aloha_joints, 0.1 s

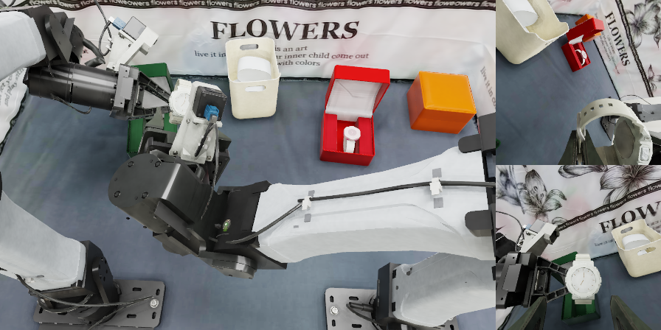R joints 79 86 44 21 66 45, 216 95 215, 97 21 -14, 13 -89 -43, 63. L joints 10 90 62 -66 64 35, 275 123 177, 12 -89 -44, -45 -44 77, 6. Camera -84 -15 607, 50 3 -86, 4 -100 -1
[0.172, 1.565, 1.077, -1.152, 1.116, 0.610, 0.07, 1.387, 1.505, 0.776, 0.360, 1.152, 0.791, 0.68]

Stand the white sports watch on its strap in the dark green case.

[0.172, 1.565, 1.077, -1.152, 1.116, 0.610, 0.02, 1.326, 1.528, 0.779, 0.418, 1.072, 0.736, 0.69]
